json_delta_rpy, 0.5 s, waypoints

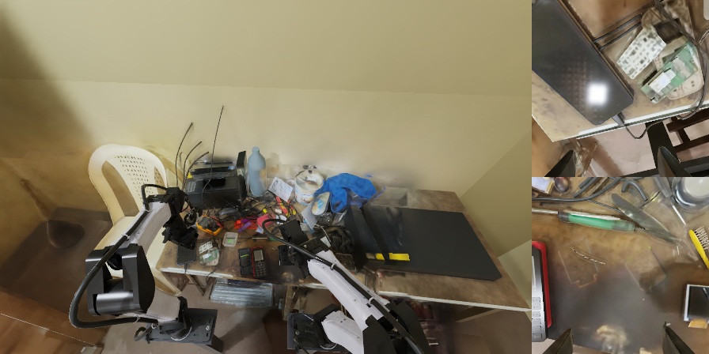R 223 -126 91, 39 9 -91, 14 -99 -4, 62. L 240 266 110, -1 0 -100, -35 -94 0, 58. Camera -109 -62 845, 69 5 -72, 5 -100 -2

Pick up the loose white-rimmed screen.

{"right": {"position": {"x": -0.5, "y": -95.4, "z": 0.0}, "rotation": {"roll": -0.2, "pitch": -15.9, "yaw": -2.9}, "grip": 0.64}, "left": {"position": {"x": 0.2, "y": 0.0, "z": -0.1}, "rotation": {"roll": 0.1, "pitch": 0.0, "yaw": -0.1}}}
